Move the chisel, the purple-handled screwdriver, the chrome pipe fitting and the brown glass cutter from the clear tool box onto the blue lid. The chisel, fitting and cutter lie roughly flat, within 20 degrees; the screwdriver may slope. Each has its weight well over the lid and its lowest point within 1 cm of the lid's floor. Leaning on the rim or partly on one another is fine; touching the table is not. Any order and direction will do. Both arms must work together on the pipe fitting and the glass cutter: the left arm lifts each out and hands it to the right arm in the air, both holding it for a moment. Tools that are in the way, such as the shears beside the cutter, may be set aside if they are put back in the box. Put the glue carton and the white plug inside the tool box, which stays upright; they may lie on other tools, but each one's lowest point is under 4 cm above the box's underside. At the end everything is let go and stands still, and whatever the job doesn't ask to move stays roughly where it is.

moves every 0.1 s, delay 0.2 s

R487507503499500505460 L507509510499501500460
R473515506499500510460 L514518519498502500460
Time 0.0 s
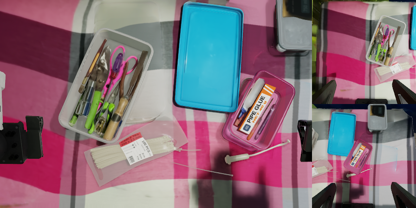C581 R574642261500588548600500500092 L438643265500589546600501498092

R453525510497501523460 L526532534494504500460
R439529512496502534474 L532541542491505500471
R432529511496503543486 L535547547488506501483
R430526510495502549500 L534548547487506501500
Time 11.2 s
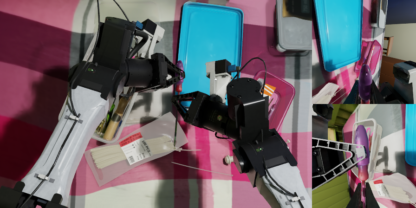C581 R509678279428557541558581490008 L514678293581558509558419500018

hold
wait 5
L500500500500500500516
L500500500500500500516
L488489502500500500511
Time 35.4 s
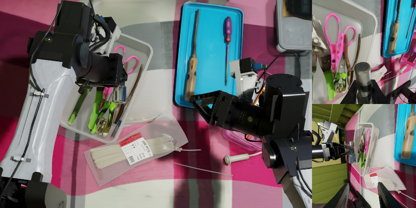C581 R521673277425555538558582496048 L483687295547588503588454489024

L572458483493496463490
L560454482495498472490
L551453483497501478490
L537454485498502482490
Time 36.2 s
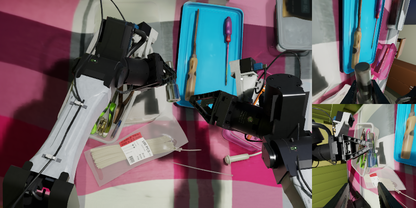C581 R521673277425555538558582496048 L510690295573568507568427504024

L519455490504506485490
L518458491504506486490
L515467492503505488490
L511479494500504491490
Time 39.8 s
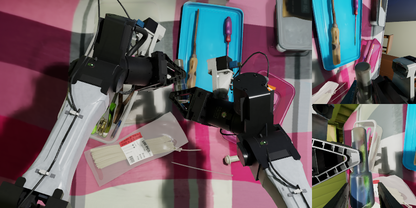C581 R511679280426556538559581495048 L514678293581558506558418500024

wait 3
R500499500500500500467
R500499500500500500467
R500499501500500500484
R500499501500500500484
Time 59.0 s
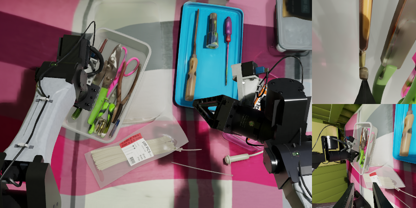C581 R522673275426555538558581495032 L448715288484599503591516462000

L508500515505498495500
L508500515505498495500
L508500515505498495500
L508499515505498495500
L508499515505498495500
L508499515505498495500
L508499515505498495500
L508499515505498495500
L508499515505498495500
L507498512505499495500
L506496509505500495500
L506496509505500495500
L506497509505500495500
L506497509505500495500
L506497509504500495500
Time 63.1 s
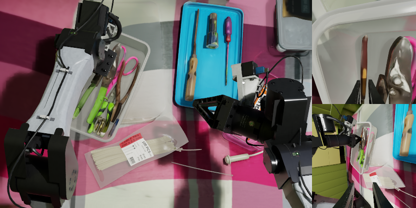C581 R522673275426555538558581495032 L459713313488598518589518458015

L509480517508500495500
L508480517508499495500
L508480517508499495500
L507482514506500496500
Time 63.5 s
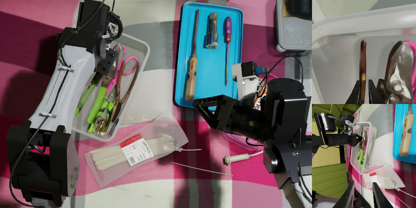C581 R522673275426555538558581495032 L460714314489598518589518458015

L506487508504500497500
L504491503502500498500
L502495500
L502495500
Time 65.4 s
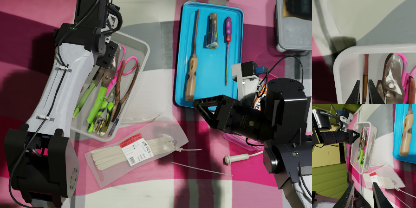C581 R522673275426555538558581495032 L461709318492597524590518460015

L499507501
L499514503
L500517503
L500522500
L500526497497500500500
L500530495495500500500
L500531491494500501500
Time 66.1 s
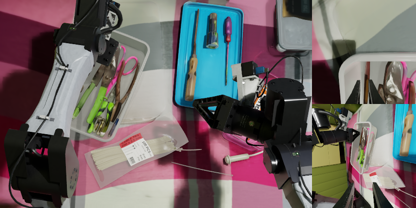C581 R522673275426555538558581495032 L462708320492596528590519460015

L499530491493500501500
L498530490493500501500
L498530490493500501500
L499530490493500501500
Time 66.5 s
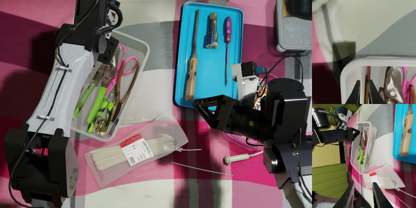C581 R522673275426555538558581495032 L462708321493595530590519461015

L499530490493500501500
L498527491493500501500
L498520493495500501500
L499510496
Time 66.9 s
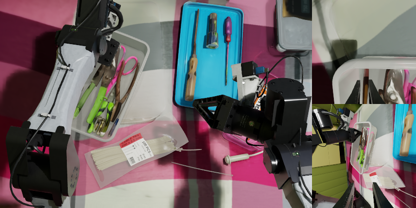C581 R522673275426555538558581495032 L462712320493596528590518460015

L499506497
L498506497
L499506497
L499506497
L499506497
L499506497
L500506497
L500506497
L499506497
L499506497
L499506497498500501485
L499506497498500501485
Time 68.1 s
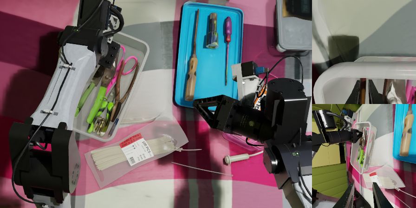C581 R522673275426555538558581495032 L462714320493596526590517460015

L499505497498500501493
L498505497498500501493
L499505498498500501493
L499505498
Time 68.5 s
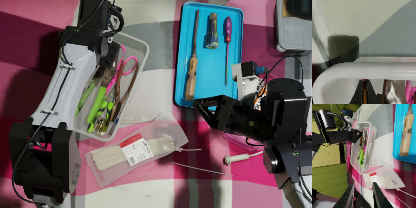C581 R522673275426555538558581495032 L462714320493596526590517460008

L500496497
L501488497
L503479496
L504470496
L505457499504500499493
L507445499506500499493
L508432501508500498493
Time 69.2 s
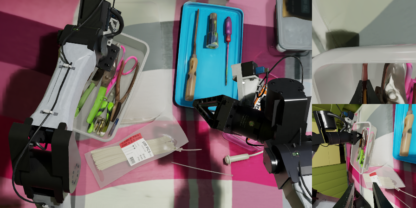C581 R522673275426555538558581495032 L461714316492598519590516459008

L510420506511500497493
L525413505512496486493
L538412499511491477493
L555418492507486465493
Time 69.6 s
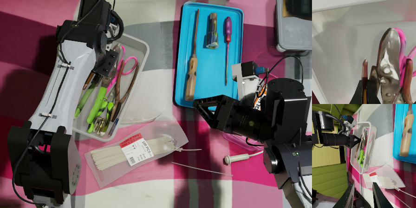C581 R522673275426555538558581495032 L461709309490599508590513458008

L567424487505484457493
L574426487504482451493
L575425484502482449493
L574430482501483448493
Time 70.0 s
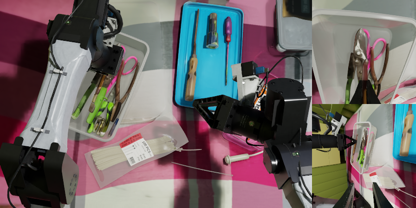C581 R522673275426555538558581495032 L472697304515599505595487473008

L572436479500484449493
L567443475499487454493
L562447473498490459493
L555454475499493467493
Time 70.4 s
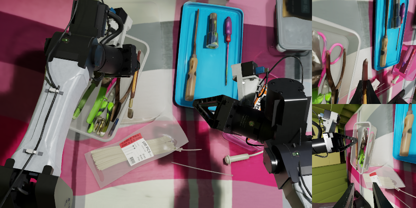C581 R522673275426555538558581495032 L489689302550586511587451489008

L548460477499494472493
L541464481499497480493
L535465485500499486493
L525461491503500490493
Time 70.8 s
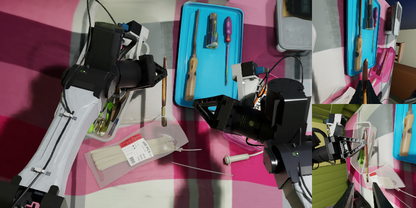C581 R522673275426555538558581495032 L505688297572567518568427499008

L515460494505501492493
L508460496506501493493
L507459498508502493493
L507460498508502493493
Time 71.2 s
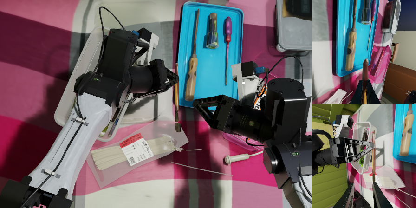C581 R522673275426555538558581495032 L513689293576563516563423506008

L507459498509502493493
L506463497508502494493
L505472497506502496493
L503485498503502498493
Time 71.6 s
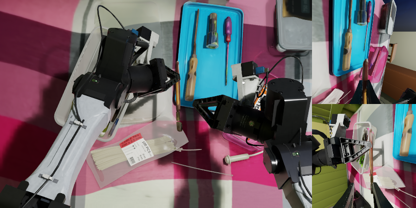C581 R522673275426555538558581495032 L513685294577561518561421504008

L502495500
L501497502
L500498502
L500498502
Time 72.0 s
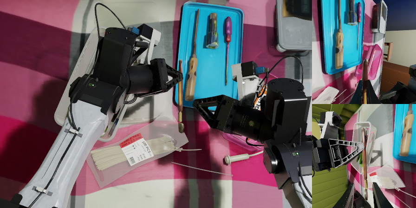C581 R522673275426555538558581495032 L514680292579558518559419501008

L501497503
L501497503
L501498503
hold
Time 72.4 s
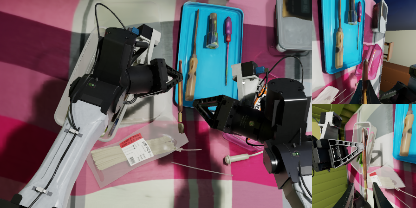C581 R522673275426555538558581495032 L514680292579558518559419501008

hold
hold
hold
L500502500
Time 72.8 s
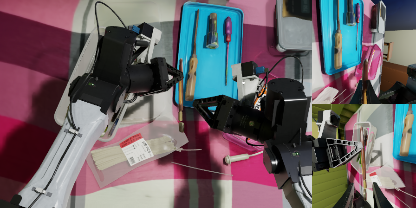C581 R522673275426555538558581495032 L514679293580558519559419500008

L499502500
R496508503502498500500 L499502500
R491515505504496500500 L499502501
R488521505503495500500 L499502501
R489529500499496499500 L499502500
R490526500498497499500 L499502500
R490522500498498499500 L499502500
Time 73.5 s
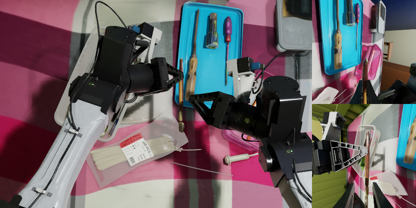C581 R520672278425552541558582502032 L514679293580557519559419499008

R489521502497499499500 L499502500
R489521502496500499500 L499502500
R488520503495501499500 L499502500
R487518503495501499500
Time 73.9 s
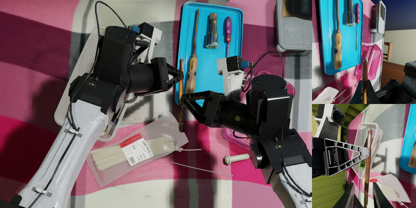C581 R516675279423551539557582506032 L514679293580557519559419499008

R491516502496502498500
R497513502497502498500
R501510502498502499500
R501510502
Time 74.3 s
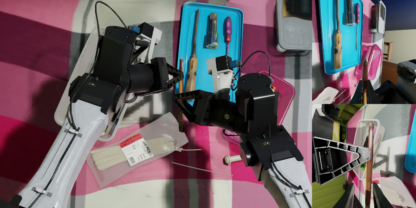C581 R511678279423552537558582505032 L514679293580557519559419499008

R501510501
R501511501497501499500
R501510500
R501508499
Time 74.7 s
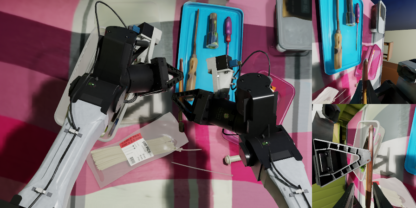C581 R511678280424552538558582504032 L514679293580557519559419499008

R501505499
R501503499
hold
hold
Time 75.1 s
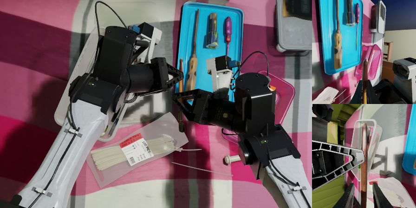C581 R511680280424553537558581502032 L514679293580557519559419499008

hold
R500501500500500500468
R500501500500500500468
R500500500500500500490
R500501500500500500492
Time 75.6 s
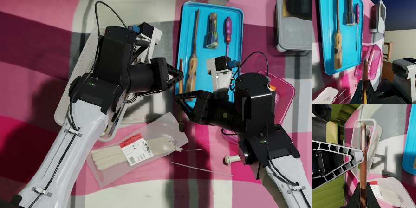C581 R511681280424553537558581502010 L514679293580558519559419499008

R500500500500500500492
R500501500500500500492
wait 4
L500501500500500500519
L500500500500500500519
L488486500500500500514
R500497500 L476471501
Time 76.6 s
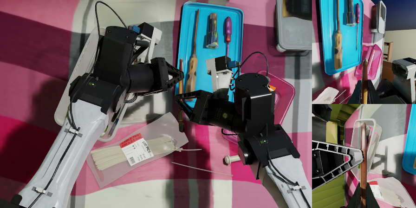C581 R511681280424554537558581502008 L514679293579558519559419499018

R508500511501500497492 L468461494504504502500
R517504522502499494492 L465451489511508504500
R525506534503498484492 L476458468518518510500
R527501540507496475492 L487464455525527516500
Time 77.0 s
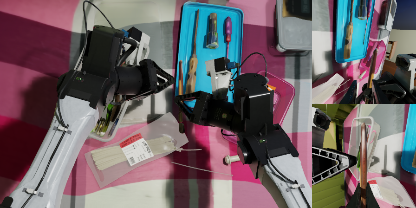C581 R511682279424555536559581501008 L508680290576563513563423509025

R527497544511494466492 L494476452531533521500
R530498546513493460492 L500487453534537524500
R532502546512493455492 L503499456536539524500
R534505545511493453492 L502509458535538524500
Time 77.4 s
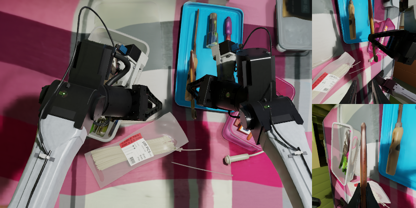C581 R520688289441575530578563497008 L501673273566575503574436483025

R530511539510493455492 L505513463537538522500
R528517533508495457492 L510513468539538519500
R521527521506497468492 L518517472540538515500
R515534514505498478492 L525521475541538512500
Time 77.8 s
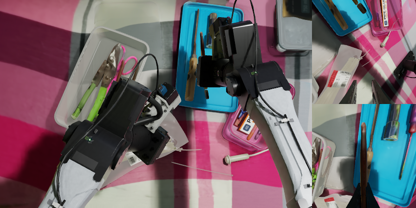C581 R529693300475592531597524506008 L505677257550586506567466435025

R511534508504499487492 L534523478537534509500
R508538500500499492492 L540521480533531507500
R505532497499499495492 L533514487524520504500
R502525498499499496492 L524510492515511504500
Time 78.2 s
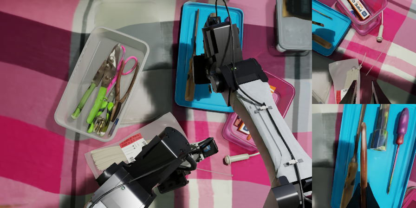C581 R532703305493593536600504509008 L515685248548586519538499408025

R501518499499499497492 L511507498508503504500
R500516500 L504503501505501502500
R500512499 L501498503504500500500
R500507498 L501498502
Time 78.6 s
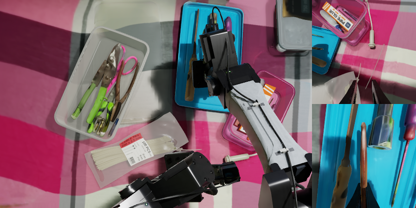C581 R533712305496594535600501508008 L525689244550583525519517403025

R499503499 L501498501
L501498501
L501498500
L501498500
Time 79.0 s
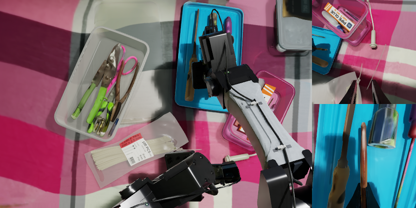C581 R534714304497594534600501508008 L525689244550582526519519404025

L501498500
L500498500
L500498500
hold
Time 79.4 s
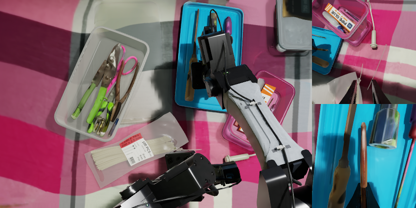C581 R533714304497594535600500509008 L526689244550582527519520404025

L500498500
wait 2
R500501500500500500514
R500501500500500500512
R498487505500500500509
R496473509
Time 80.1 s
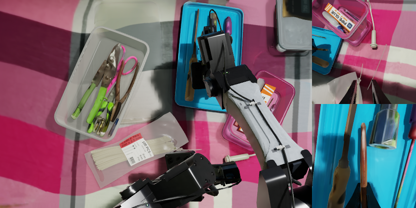C581 R533714304498594535600499509010 L526689244550582527519520404025

R495448514
R494426519504502502500
R502410514507507503518
R512405505508513503518
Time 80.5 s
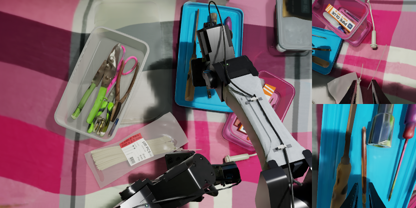C581 R533708304500596529600497509019 L526689244550582527519520404025

R535417487508519502509 L515507498
R554424475511523502500 L531514497
R571438467511527502500 L547527495498501502500
R577456459508528501500 L556534498497499503500
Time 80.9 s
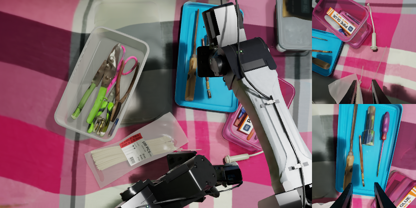C581 R537688303503596529600497501037 L528689244552581528518522404025

R574472457505527500500 L554532506
R572478457503525500500 L545532511500496499500
R571480456504524500500 L533532514500496499500
R571481455504522500500 L527532514499497500500
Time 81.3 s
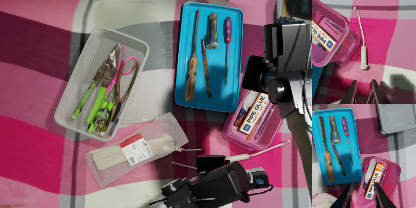C581 R558677293510594533597498478037 L542700242551583525514521403025

R565484457504517500500 L522525512
R559487460504513500500 L520519511
R543492467504506500500 L518515510
R529493475504501500500 L518513510
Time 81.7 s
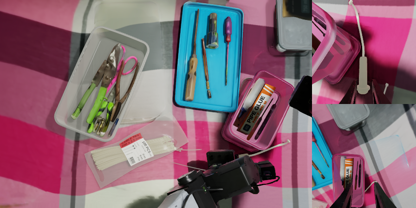C581 R584674278519594529588497452037 L550711245550583526515521403025

R512491486504497501500 L513510508
R503490493504497501500 L510506506
R499489496505498501500 L508504505
R499489496505499501500 L508504505
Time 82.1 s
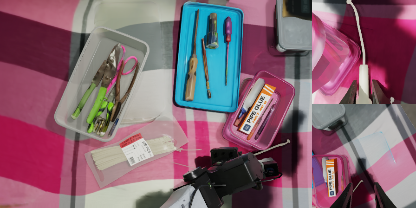C581 R595675271522594528585496448037 L553715246550582526515521403025

R499488496505500501500 L508504505
R499487497505500500500 L508504505
R499489498504500500500 L505504504
R500495498 L502504502
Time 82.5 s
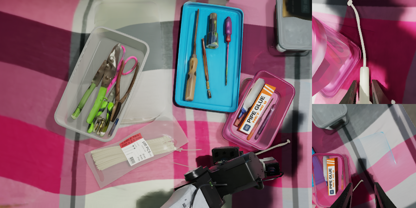C581 R595675271520594529586497450037 L554715247551582526515521403025

L500504501
L499504500
L498503500
L498503500
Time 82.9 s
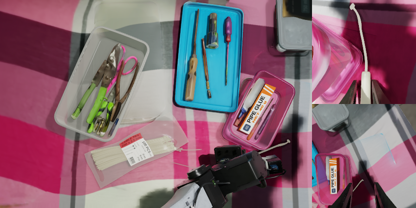C581 R594672270520593532586499449037 L556715248551582526517520404025

L498503500
L498503499
L498503499
L498503499
L498503499
L498503499
L499504498500500501475
L499505497500500501475
L498504498500500501487
L498504499500499501487
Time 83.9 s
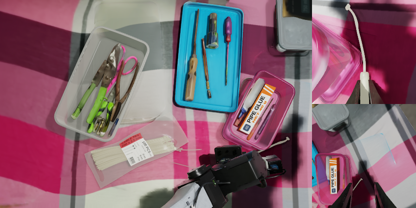C581 R594673270520593532586499449037 L556715247551582526517520404014

L498504498500500501487
L498504498
L497492494
L495480491
L493460486
L493439484
L495421484502499495490
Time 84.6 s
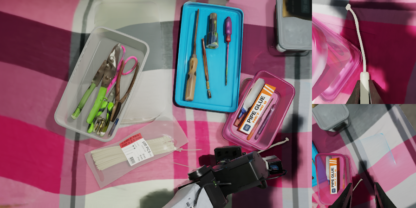C581 R594673270520593532586499449037 L554714246549584526517520403014

L499407488504498490490
L482412502506493487490
L461426513507489487490
L438454525505485491490
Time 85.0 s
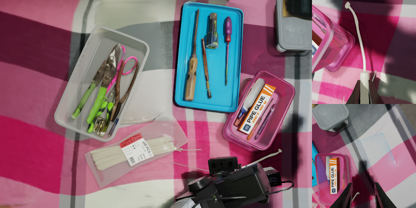C581 R594673270520593532586499449037 L547702240542588523516518403013

L420479535503481495490
L419491540503479497490
L425492540503479497490
L430489540504480497490
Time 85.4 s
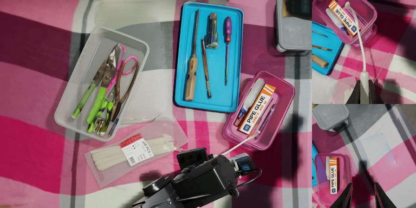C581 R594673270520593532586499449037 L528691248542584533534519408013

L430489540505480497490
L431489539505480497490
L431488539506480497490
L433486539506481497490
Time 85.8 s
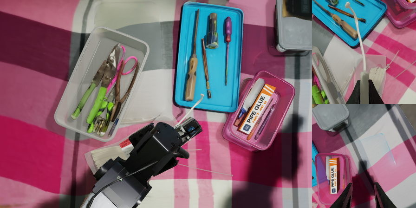C581 R594673270520593532586499449037 L506692262531585542555520419013

L433484537505483497490
L435482538505485497490
L437481540505487498490
R485500497 L443481542506491498490
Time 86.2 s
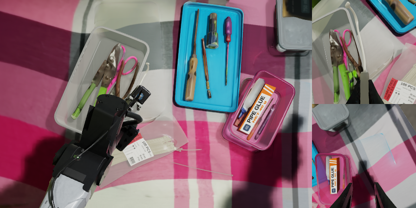C581 R594673270520593532586499449037 L477693277515585551577522440013

R470499493501500499500 L446480542507494498490
R451506489503501498500 L465495531507498498490
R443512485505503497500 L482508522507502498490
R444521484505506497500 L497521510506505498490
